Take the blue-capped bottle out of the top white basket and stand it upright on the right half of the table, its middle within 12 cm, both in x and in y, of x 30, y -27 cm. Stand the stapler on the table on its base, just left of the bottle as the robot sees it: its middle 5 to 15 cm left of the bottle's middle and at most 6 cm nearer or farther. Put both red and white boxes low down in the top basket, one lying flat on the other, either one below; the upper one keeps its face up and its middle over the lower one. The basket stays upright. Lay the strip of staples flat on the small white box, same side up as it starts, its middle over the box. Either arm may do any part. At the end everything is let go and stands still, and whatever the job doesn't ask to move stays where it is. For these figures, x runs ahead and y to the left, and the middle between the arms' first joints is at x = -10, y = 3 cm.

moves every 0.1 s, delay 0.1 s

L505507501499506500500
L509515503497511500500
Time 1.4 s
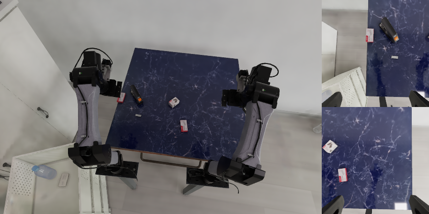C559 R582660357505588548600499491092 L445663368504590543600499492092

L517528505495522501500
L525537509494532502500
L533546512493542503460
L536551514493547503460
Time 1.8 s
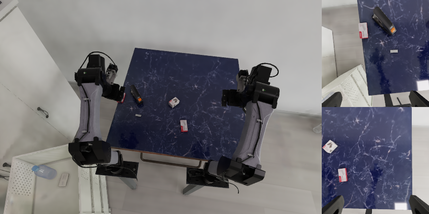C559 R582660357505588548600499491092 L448673368509594534596500474082

L535553514494550504464
L533554513495551505483
L531555511496552506492
L530557510497552506500
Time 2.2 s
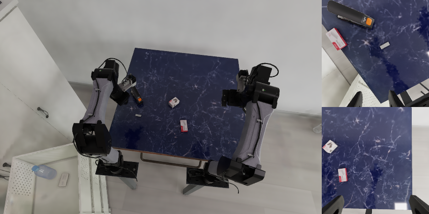C559 R582660357505588548600499491092 L457691371515597517574500433037

L527558509497552507500
L523558508498552508500
L518552507500548508500
L513546506500544507500
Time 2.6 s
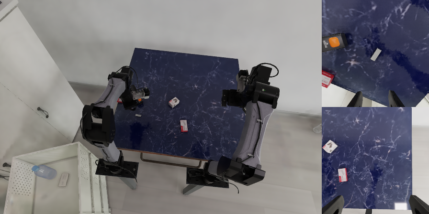C559 R582660357505588548600499491092 L466710374514599503533499406037

L509536504500537506500
L506529503500531504500
L503524499499523503500
L502521497498517502500
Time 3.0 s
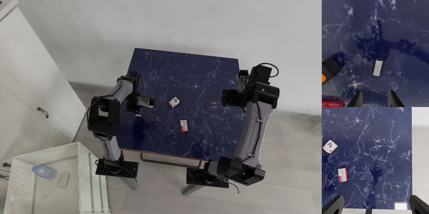C559 R582660357505588548600499491092 L469721376509600501499501400037

L501516495497511501500
L501511494497508501500
L501507493497505501500
L501505492496504501500
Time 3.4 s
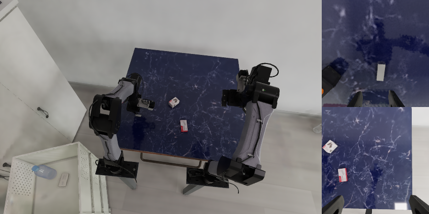C559 R582660357505588548600499491092 L469725377508600501490502401037

L501505490495503500500
L501505490495503500500
L501505490495502500500
L501503491496502500500
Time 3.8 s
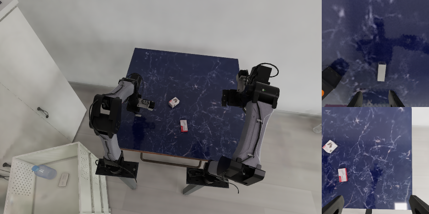C559 R582660357505588548600499491092 L469725377508600501488502401037

L501502492496501500500
L500500493
L500500494
L500500496
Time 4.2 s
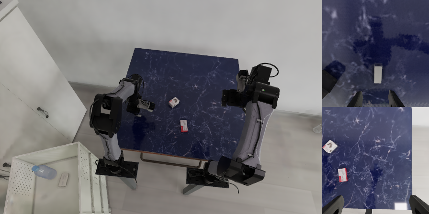C559 R582660357505588548600499491092 L469726376507600498486499401037

hold
hold
hold
hold
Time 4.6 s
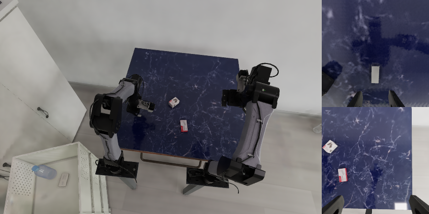C559 R582660357505588548600499491092 L469726375507600497486498401037

hold
L500508500501502499500
L500516500501504500500
L500519501501504500500
L501518508503502499500
L502513512505501499500
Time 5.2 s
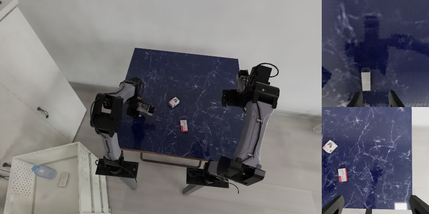C559 R582660357505588548600499491092 L468730372507599493484494402037

L502510513506501499500
L502508512506501499500
L502506512505501499500
L501504511505500499500
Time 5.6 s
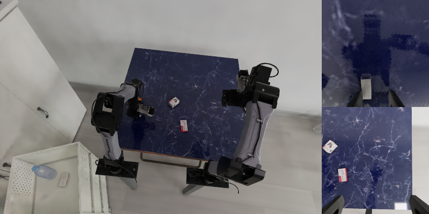C559 R582660357505588548600499491092 L469734372507600493483494402037

L501503511505500499500
L501502510505500499494
L501501509504500499494
L501501509504500499488
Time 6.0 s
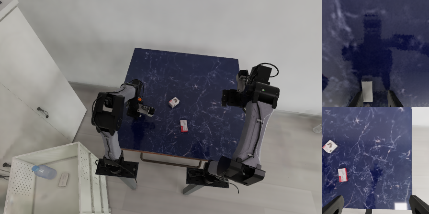C559 R582660357505588548600499491092 L469734372507600494483495402033

L501500509504500499488
L501500508504500500488
L500500506502500500488
L500500503501500500490
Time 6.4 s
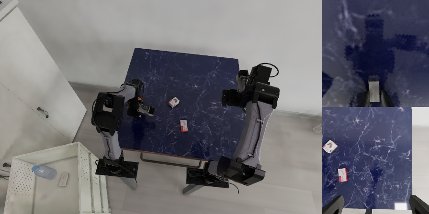C559 R582660357505588548600499491092 L469734374508600496483498402015

L500500501501500500493
L500500501500500500493
L500500501500500500495
L499500501500500500495
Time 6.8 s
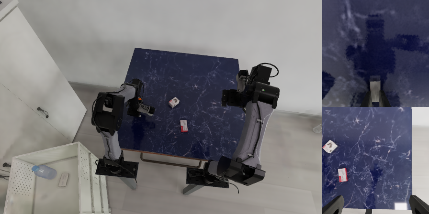C559 R582660357505588548600499491092 L469734374508600497483498402011

L500500500500500500504
hold
hold
hold
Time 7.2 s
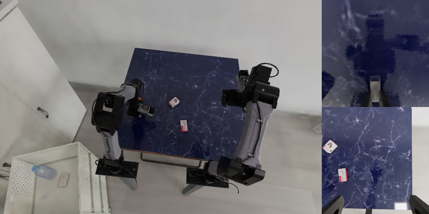C559 R582660357505588548600499491092 L469734375508600497483498402012

L501488501500498500500
L502477501500496500500
L512463505500487500500
L521451510500479500500
L541446516500470500500
L554447518499464500500
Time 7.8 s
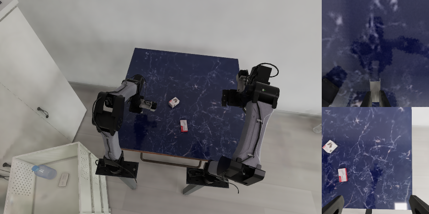C559 R582660357505588548600499491092 L474727379509600500492501400012

L563455519497460501500
L564467519494458501500
L563478519493455502500
L561483520494454502500
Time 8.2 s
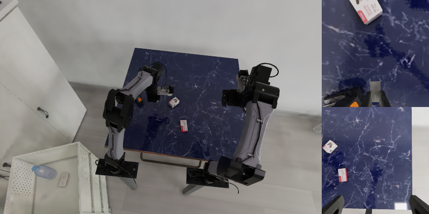C559 R582660357505588548600499491092 L498713390512599506522503402012

L554496518495455503500
L548508516496457503500
L531519509495462504500
L519523506495466505500
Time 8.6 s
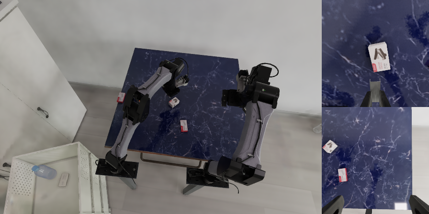C559 R582660357505588548600499491092 L520713398512599507555500416012

L505519502496473505500
L500514503498479505500
L496505501500486504500
L497499501501491504500
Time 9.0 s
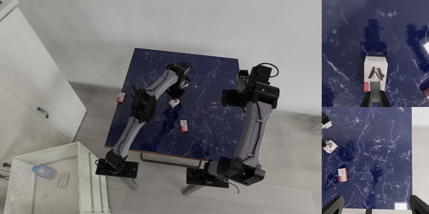C559 R582660357505588548600499491092 L524722399508600503572497431012

L498496501501494503500
L498496501502496503500
L498496501502497503500
L497497500501497503500
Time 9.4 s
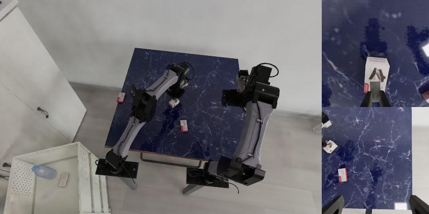C559 R582660357505588548600499491092 L524722399507600504575497434012

L498497500501498503500
L498497500
hold
hold
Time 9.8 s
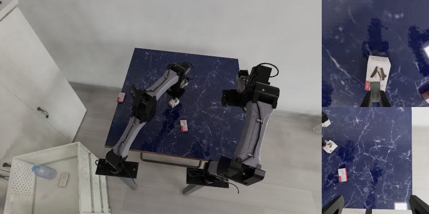C559 R582660357505588548600499491092 L524721399505600505576499435012

hold
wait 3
L501505499
L502509497
L502513497
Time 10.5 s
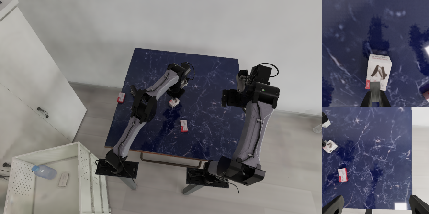C559 R582660357505588548600499491092 L523722399504600504577500436012

L503511500
L505504504503500497500
L505500506504500496500
L504498505504500497500
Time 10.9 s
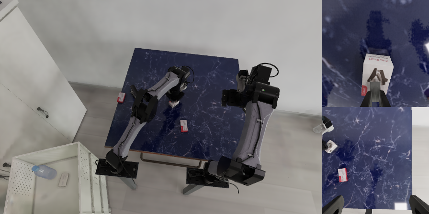C559 R582660357505588548600499491092 L523727397502600501576500435012

L504496504504500497500
L503494504503500497500
L503494503503500497500
L503493503503500497500
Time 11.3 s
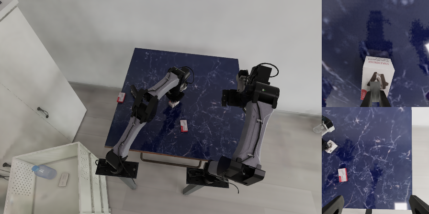C559 R582660357505588548600499491092 L523728397502600502576500435012

L503493503503500497500
L503493503503500497500
L503494503503500498500
L503494503502500498500
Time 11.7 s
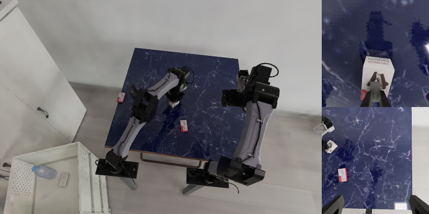C559 R582660357505588548600499491092 L523728397502600502576500435012

L502494503
L502495503
L502495503
L501495502
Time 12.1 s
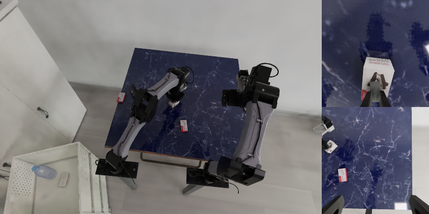C559 R582660357505588548600499491092 L523727397503600503576500435012

L501495502
L501495502
L501496501
L501496501
L500496501
L500497500
L500497500
hold
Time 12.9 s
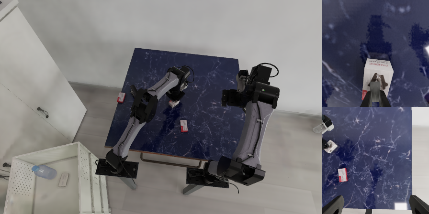C559 R582660357505588548600499491092 L524727398504600504576500435012

hold
hold
L499501499
L499501499
L499501498500500500518
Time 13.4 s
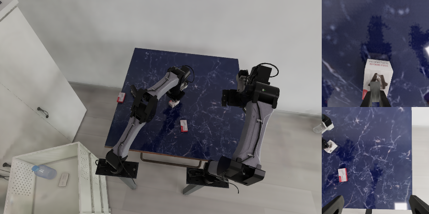C559 R582660357505588548600499491092 L524726398504600505576500435012

L499501499500500500518
L499501499500500500511
L498503498
L498506497
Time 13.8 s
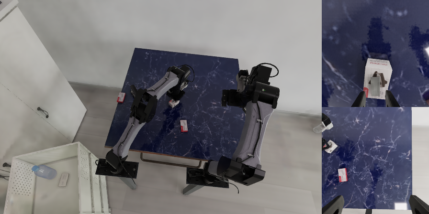C559 R582660357505588548600499491092 L524725399505600506576500435028

L498505498
R510500494500505500500 L499493499
R520500488500509500500 L501479501501499500500
R535500478500517500500 L503460499503495498500
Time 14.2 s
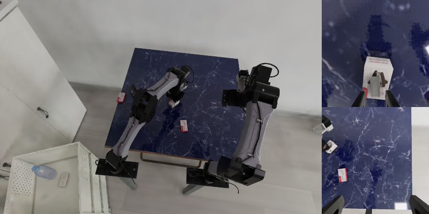C559 R584660357506588548599499489092 L523725398504600505576500435028

R543500470500522500500 L502447495505491496500
R547498464501524500500 L502452478502484497500
R548498462501525500500 L505456466501480498500
R546499464500524500500 L512471447496474500536
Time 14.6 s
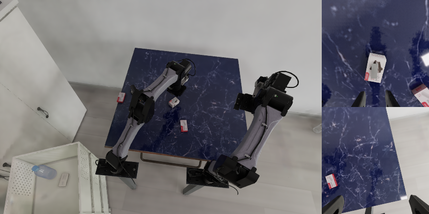C559 R600660349518588545593499464092 L525710398510599512582499443028

R542500467500522501500 L517488433491470503536
R533500473500517501500 L519510427488467505518
R528500479500514501500 L518524427487465507500
R520500487500509501500 L513535440488467507500
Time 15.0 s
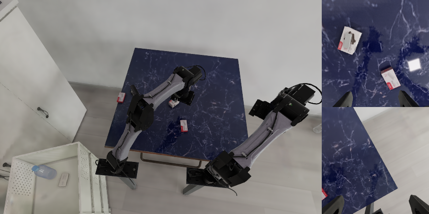C559 R614660337529587539581499441092 L533705377508599508593495465064

R517499491500507500500 L512539455492468505500
R510497496500504500500 L509536473495472503500
R506495499 L510531484498475501500
R504494501 L509523494499481500500
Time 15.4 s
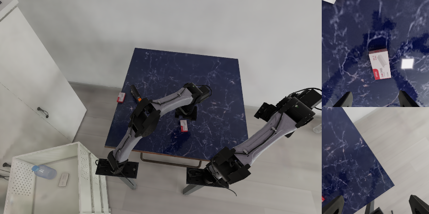C559 R618661334531588535576499435092 L536716360499600499600501491064

R503495500 L506522497499486500500
R502495500 L505517498499492501500
R502495500 L503515497499495501500
R502496499 L502511497499498502500
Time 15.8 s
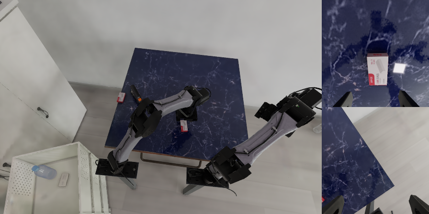C559 R619661334531588535576499435092 L537720361500600500600500505064

R501498499 L501511496498499502500
L500510496498500502500
L500510496498500502500
L500510496498500503500
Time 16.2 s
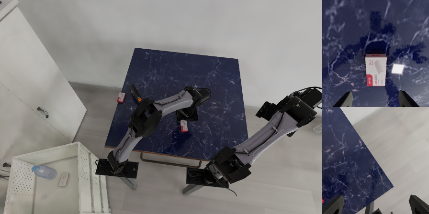C559 R619660334532588536576499435092 L538720361501600501600499506064

L499509496498500503500
L499509497498500502500
L498508499
L497507499
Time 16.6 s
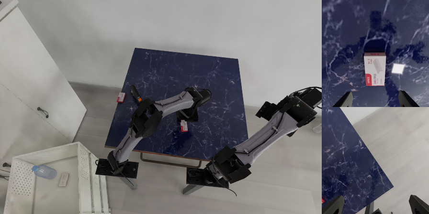C559 R619660334532588536576499435092 L538721360500600500600500506064

L498505500
L498502500
hold
hold
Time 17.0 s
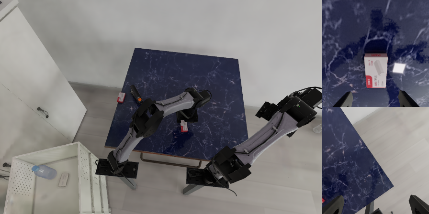C559 R619660334532588536576499435092 L538722359499600499600501506064

hold
L499510498
L499520496
L500524497
L504521501
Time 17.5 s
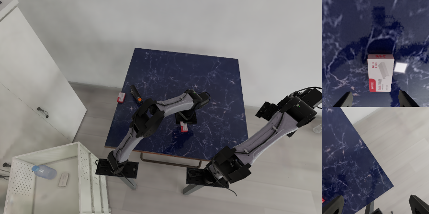C559 R619660334532588536576499435092 L536727358497600497600504506064

L508515503502500497500
L508512503502500497500
L507509503502500498500
L506507502
